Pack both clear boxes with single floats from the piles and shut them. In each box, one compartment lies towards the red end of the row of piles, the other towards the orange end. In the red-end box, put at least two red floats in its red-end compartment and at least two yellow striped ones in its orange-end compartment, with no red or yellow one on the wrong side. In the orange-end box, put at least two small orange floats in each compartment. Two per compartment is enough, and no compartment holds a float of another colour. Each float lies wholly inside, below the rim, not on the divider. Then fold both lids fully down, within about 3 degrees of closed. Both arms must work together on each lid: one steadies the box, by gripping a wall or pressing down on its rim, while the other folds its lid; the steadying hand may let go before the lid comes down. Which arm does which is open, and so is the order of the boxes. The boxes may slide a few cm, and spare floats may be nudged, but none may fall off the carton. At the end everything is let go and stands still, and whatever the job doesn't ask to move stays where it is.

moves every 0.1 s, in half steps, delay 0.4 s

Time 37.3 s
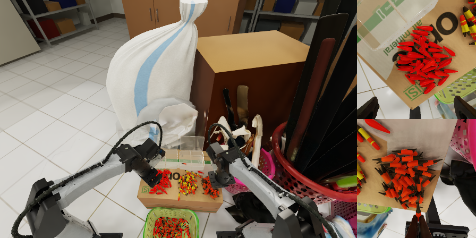C545 R538683323499600502598501518004 L464680330514597518576501435094

R381566631495362497497
R407566606498394500497
R431554580500420502497
R464522537500450502497
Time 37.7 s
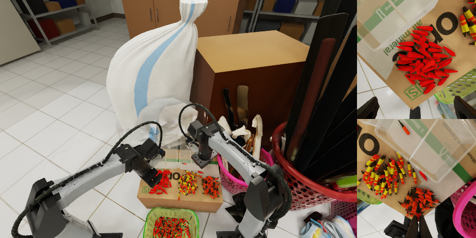C545 R520674342500600500573500568004 L464680330514597518576501435094

R479498518503470504497
R489488504503482504497
R492490499500488502497
R492492499500492502497
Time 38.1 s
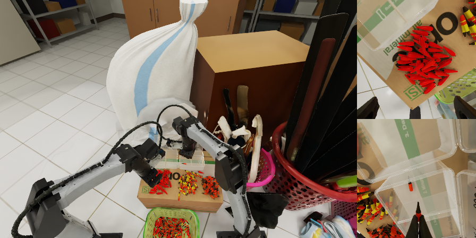C545 R507687359503600497532502595004 L464680330514597518576501435094

R491490497500494502497
R493494497
R495496495
R499500496
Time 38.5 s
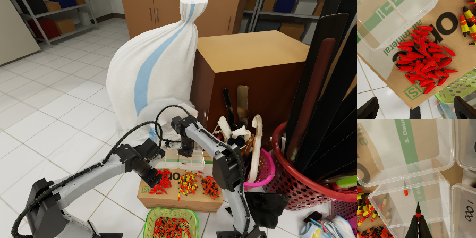C545 R506687361503600499525500597004 L464680330514597518576501435094

hold
hold
hold
hold
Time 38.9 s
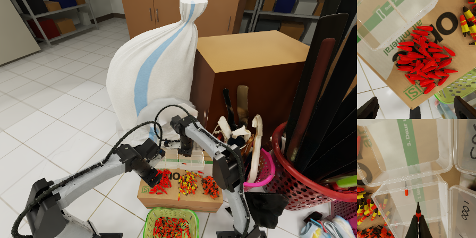C545 R505686361502600500523500597004 L464680330514597518576501435094

R498514498 L509506496499518506460
R498526498 L521514492498536513460
R498548500 L542530486496572523460
R500566500 L562540485494602532465
R496564503 L570546483492622532474
